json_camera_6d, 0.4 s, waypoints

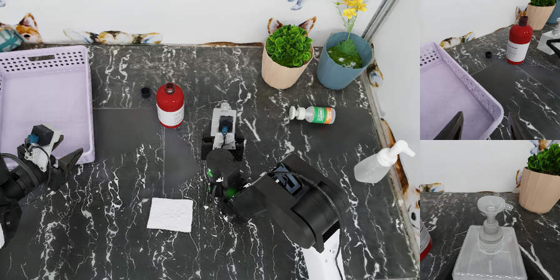R 34 -37 915, 2 -80 60, 100 3 1, 61. L -313 14 786, 46 -52 72, 84 53 -15, 51. Camera 858, 7 -46 -89
{"right": {"position": [0.034, -0.037, 0.915], "rotation": [0.030, -0.597, -0.802, 0.999, 0.032, 0.013], "gripper": 0.061}, "left": {"position": [-0.313, 0.014, 0.786], "rotation": [0.303, -0.670, -0.678, 0.837, 0.527, -0.147], "gripper": 0.051}}

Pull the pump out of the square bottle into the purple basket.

{"right": {"position": [-0.029, -0.023, 0.866], "rotation": [0.048, -0.510, -0.859, 0.911, -0.329, 0.247], "gripper": 0.020}, "left": {"position": [-0.286, 0.026, 0.788], "rotation": [0.438, -0.628, -0.643, 0.611, 0.733, -0.300], "gripper": 0.050}}
